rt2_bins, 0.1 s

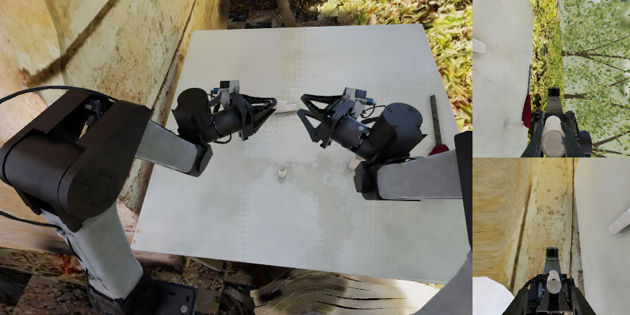R 430 -51 145, 57 82 -1, -2 0 -100, 45. L 429 22 141, 56 -83 -3, 3 -1 100, 18. Camera 58 3 553, 47 16 -87, 18 -98 -8

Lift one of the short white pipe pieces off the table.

0 128 128 128 128 128 128 133 128 128 128 128 128 128 226
